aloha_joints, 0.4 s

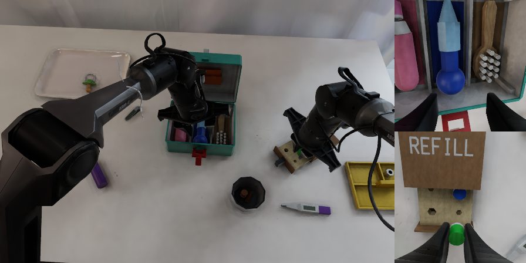R joints 6 103 -64 0 53 71, 321 -229 71, 2 -2 -100, -85 -52 -1, 14. L joints -35 122 -98 -16 64 -25, 363 16 85, -5 -24 -97, -2 -97 24, 46. Camera 6 10 693, 50 2 -87, 5 -100 1
[-0.607, 2.134, -1.718, -0.282, 1.115, -0.429, 0.46, 0.098, 1.799, -1.120, -0.007, 0.929, 1.240, 0.14]

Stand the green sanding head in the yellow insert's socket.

[-0.607, 2.134, -1.717, -0.282, 1.115, -0.429, 0.45, -0.098, 1.710, -1.137, 0.004, 1.040, 1.031, 0.00]
